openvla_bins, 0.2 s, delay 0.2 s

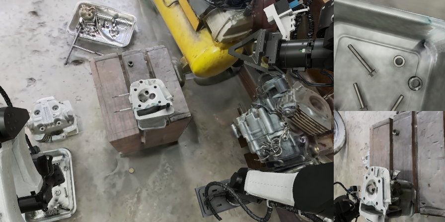R 173 -127 541, -78 -12 62, 62 5 79, 93. L -418 219 836, -32 -4 95, 89 -36 29, 32. Camera 1022, 13 -34 -93

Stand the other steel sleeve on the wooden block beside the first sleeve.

128 128 128 128 128 128 254 127 132 137 129 128 128 89
